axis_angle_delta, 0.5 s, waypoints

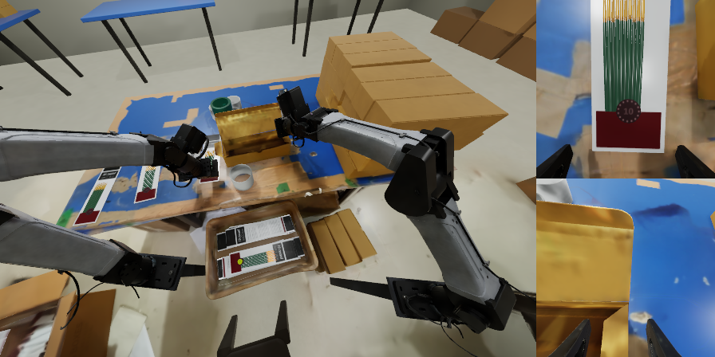R 543 8 116, 77 21 -60, 32 -94 8, 51. L 333 315 41, 35 10 -93, 22 -97 -2, 94. Camera 31 17 528, 52 8 -85, 8 -100 -4

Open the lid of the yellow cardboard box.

right position: -0.3 -0.2 -0.7; rotation: -0.49 0.85 -0.17 1.3; gripper: 5.1
left position: 0.4 -0.4 0.3; rotation: -0.65 -0.72 -0.24 1.8; gripper: 9.4
